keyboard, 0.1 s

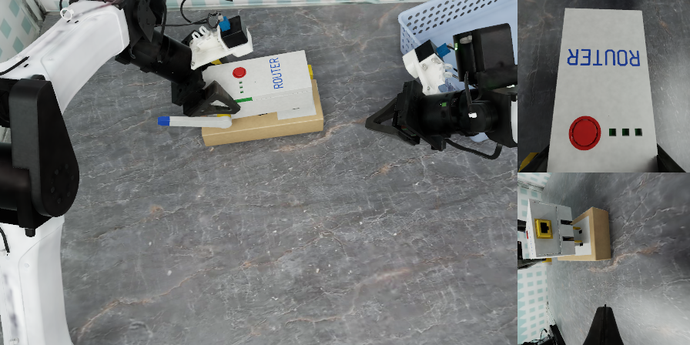R 120 631 416, -72 61 33, 65 76 1, 0. L -105 620 487, 65 76 7, 11 -1 -99, 73. Camera 713, -8 88 47, 100 9 0

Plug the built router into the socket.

L> r1 x41
